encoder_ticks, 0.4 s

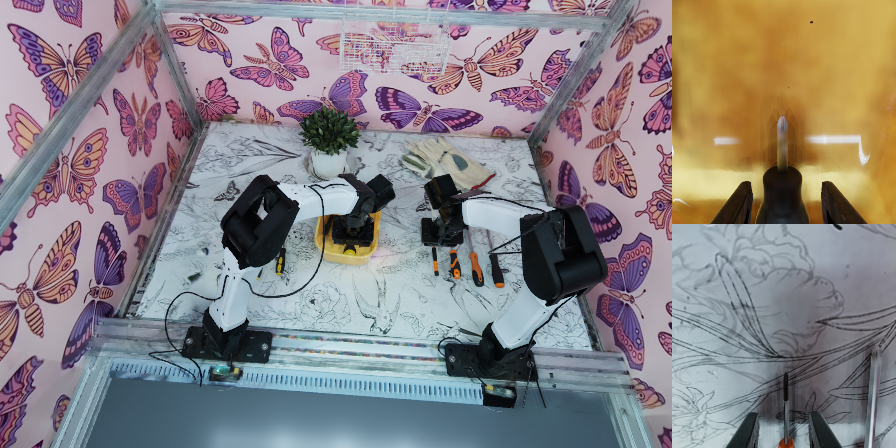R joints 21 97 55 -35 5 20, 312 -202 18, 23 -1 -97, 0 -100 1, 29. L joints -46 117 85 -53 -4 -45, 285 26 29, 10 0 -100, -2 -100 0, 41. Camera -198 48 854, 55 2 -84, 6 -100 1
2286,3150,2673,1644,2109,2280,29,1526,3379,3017,1444,2005,1532,41

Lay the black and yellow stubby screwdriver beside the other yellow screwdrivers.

2286,3150,2673,1644,2109,2280,30,1528,3378,2995,1469,2005,1533,41
